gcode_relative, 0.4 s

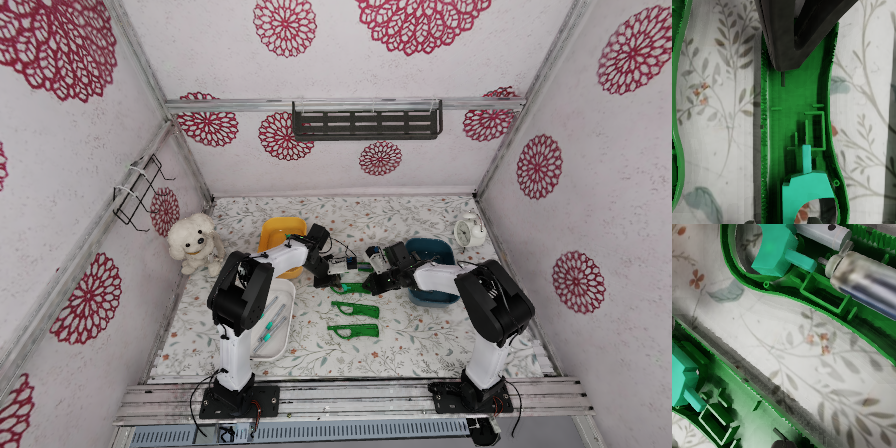R 325 -50 15, 21 62 -76, 46 -75 -48, 0. L 332 41 31, -2 -53 -85, -100 4 0, 23. Camera -121 56 880, 64 -1 -77, -2 -100 0

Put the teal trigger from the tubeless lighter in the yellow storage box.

T1 G91 G1 X-0.3 Y-1.5 Z-1.9 A-0.5 B0.0 C-0.2 S0.0
T2 G91 G1 X-1.1 Y0.3 Z0.4 A0.0 B0.0 C0.0 S23.0
